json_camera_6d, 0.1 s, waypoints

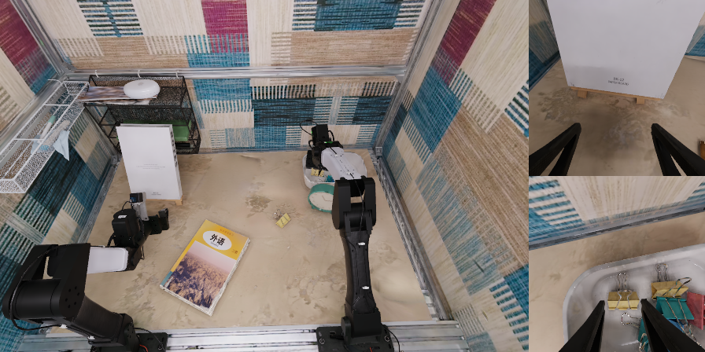R 217 -48 1099, 12 13 98, 98 12 -13, 46. L -387 127 944, -5 -39 92, 99 -11 1, 89. Camera 884, -2 -63 -77
{"right": {"position": [0.217, -0.048, 1.099], "rotation": [0.140, -0.984, 0.113, 0.983, 0.125, -0.133], "gripper": 0.046}, "left": {"position": [-0.387, 0.127, 0.944], "rotation": [-0.098, -0.915, -0.390, 0.994, -0.110, 0.008], "gripper": 0.089}}

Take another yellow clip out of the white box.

{"right": {"position": [0.222, -0.055, 1.116], "rotation": [0.154, -0.984, 0.092, 0.980, 0.140, -0.143], "gripper": 0.046}, "left": {"position": [-0.387, 0.127, 0.944], "rotation": [-0.098, -0.915, -0.391, 0.994, -0.110, 0.009], "gripper": 0.089}}
